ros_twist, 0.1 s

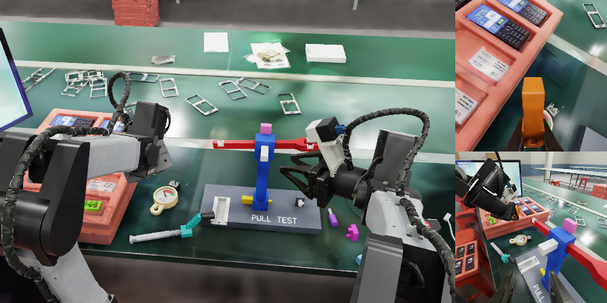R 292 -106 239, 50 85 -17, 87 -50 1, 37. L 392 209 124, 66 25 -71, 49 -86 16, 18. Camera -262 -45 730, 76 8 -64, 10 -99 0

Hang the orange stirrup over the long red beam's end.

right_twist: {linear: {x: 0.000, y: 0.000, z: 0.000}, angular: {x: 0.00, y: 0.00, z: 0.00}}
right_gripper: {position: 0.037}
left_twist: {linear: {x: -0.006, y: -0.064, z: 0.037}, angular: {x: 0.41, y: -0.43, z: -0.33}}
left_gripper: {position: 0.000}
